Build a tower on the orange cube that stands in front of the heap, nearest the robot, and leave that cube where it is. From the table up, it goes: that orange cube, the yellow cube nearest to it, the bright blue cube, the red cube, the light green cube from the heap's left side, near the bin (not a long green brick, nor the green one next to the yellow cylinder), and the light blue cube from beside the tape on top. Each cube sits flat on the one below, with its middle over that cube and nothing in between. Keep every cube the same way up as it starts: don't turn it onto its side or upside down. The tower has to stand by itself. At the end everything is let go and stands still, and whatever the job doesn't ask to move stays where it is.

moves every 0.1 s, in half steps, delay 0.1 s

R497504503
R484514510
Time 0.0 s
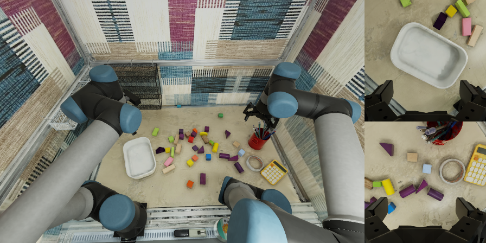C551 R587646362500600500577500436085 L437645356501600499576499435085

R464532520500504500500
R441550530500506500500
R419568532498508500500
R400580531498508500500
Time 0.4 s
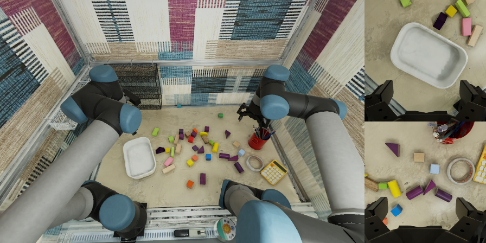C551 R580651367500600501576501435085 L437645356501600499576499435085

R380594523498510500500
R365602510498510500500
R355608492498510500500
R349610474498510500500
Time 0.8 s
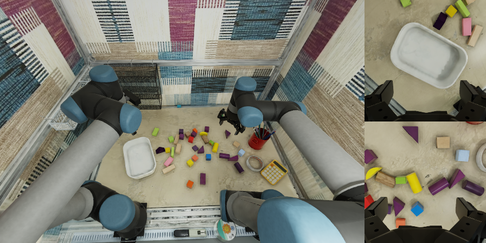C551 R558668371499600500572501430085 L437645356501600499576499435085

R349610456500510498500
R355608438498510498500
R368602425498510498500
R387592417498510500500
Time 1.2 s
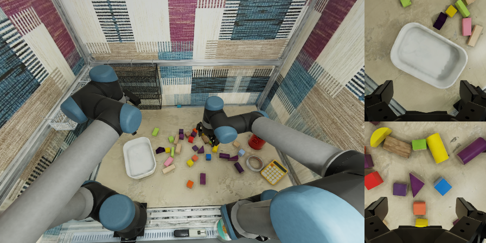C551 R530687363500600501567500426085 L437645356501600499576499435085

R406580417500508500500
R428568424500506500500
R448552440498504498500
R470534459
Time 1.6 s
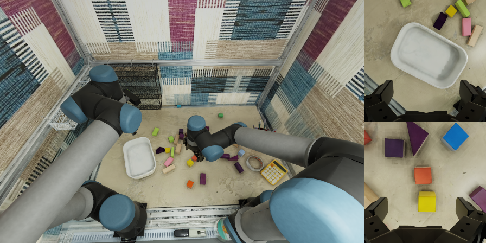C551 R513700350499600501563501423085 L437645356501600499576499435085

R489516478
R500506490
R503504495
R503504495
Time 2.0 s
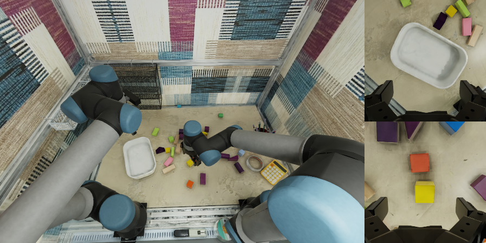C551 R511703346500600500563500422085 L437645356501600499576499435085

R503504495
R503504495
R502502498
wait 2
R500510500500502500460
R502518498500500500460
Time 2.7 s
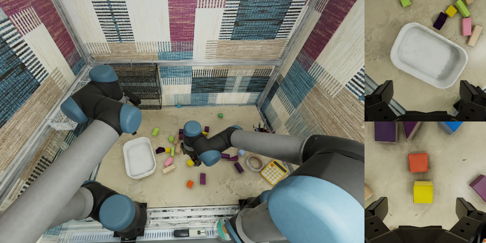C551 R511703346500600500563500422084 L437645356501600499576499435085

R502524498500500500461
R502522500500498500476
R500524500500500500491
R500524500
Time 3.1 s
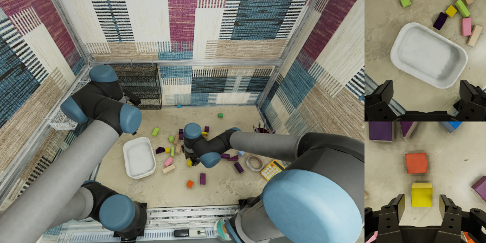C551 R511707346500600500563500422045 L437645356501600499576499435085

R500524500
R500522502
R500520502
R498518500
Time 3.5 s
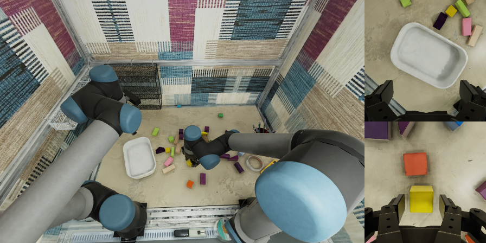C551 R511711346500600500563500422044 L437645356501600499576499435085

R498514500
R500510500
R500506502
hold
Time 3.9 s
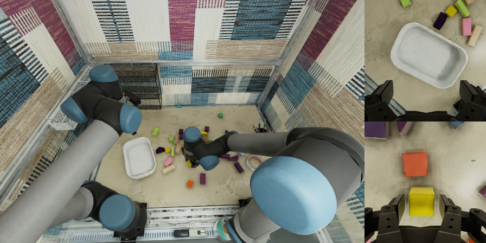C551 R511713346500600500563500422044 L437645356501600499576499435085

R500500502
R500498502
R500496502500500500466
R498496500500500500466
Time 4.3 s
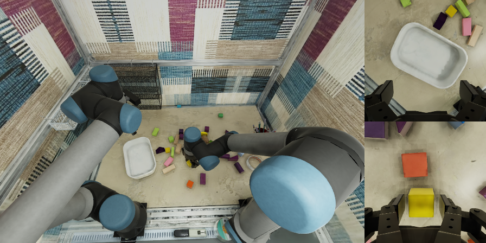C551 R511714346500600500563500422043 L437645356501600499576499435085

R498494500500500500468
R498490500502500502481
R500482502502500502481
R500474502500500500481
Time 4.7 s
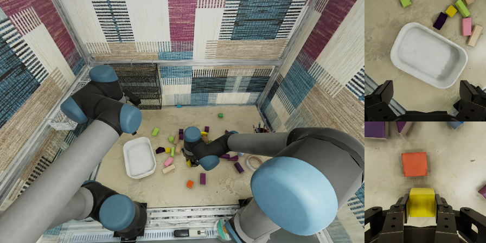C551 R511713346500600500563500422029 L437645356501600499576499435085

R498470502
R498470502
R498470502
R498470502
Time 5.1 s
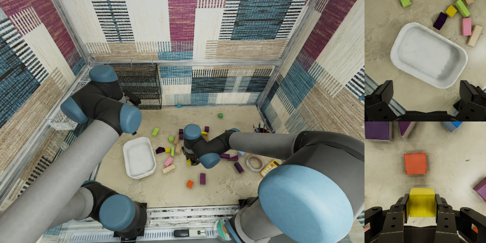C551 R511708346501600499563499422029 L437645356501600499576499435085

R498468502
R498470502
R498478502
R498490502
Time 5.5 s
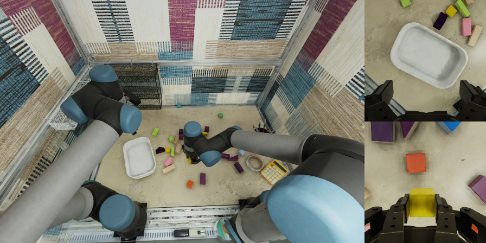C551 R511703346501600499563499422029 L437645356501600499576499435085

R498496500
R498496500
R498496500
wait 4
R493496461500484500490
R486490372500450500490
R491488297500422502490
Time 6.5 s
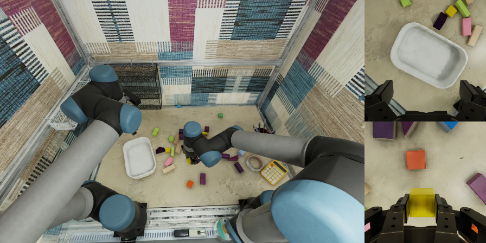C551 R510702341500600499567499426029 L437645356501600499576499435085

R503492313500426502490
R509498402500462500490
R504500472500488498490
hold
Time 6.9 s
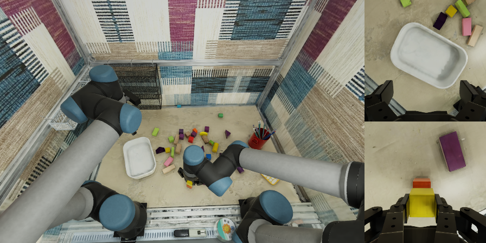C551 R510700315500600500589500455029 L437645356501600499576499435085

hold
hold
hold
R501512504
R500520508
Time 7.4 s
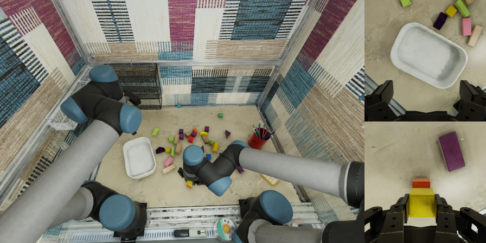C551 R510701315500600500589500455029 L437645356501600499576499435085

R500520508
R501516504
R502514500
R502514500
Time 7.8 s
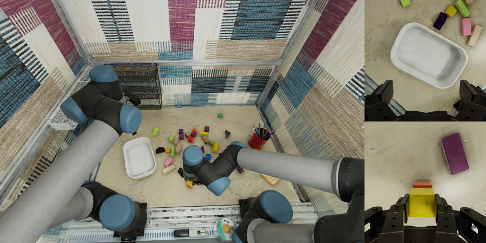C551 R510704316500600500590500455029 L437645356501600499576499435085

R502510500
R502506502
R502504500
hold
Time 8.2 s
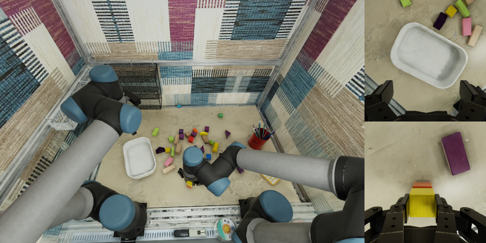C551 R510705315500600500590500456029 L437645356501600499576499435085

R500504500
R500504502500498500515
R500502500500498500515
R500492500500500500515
R500484500500500500508
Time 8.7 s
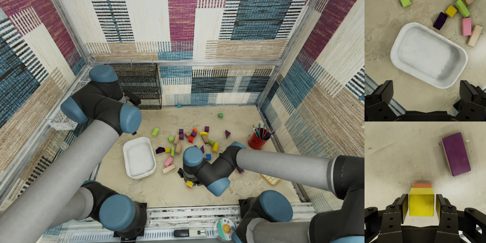C551 R510705316500600500590500456040 L437645356501600499576499435085

R500474500
R500472500
R498468502
R498468502
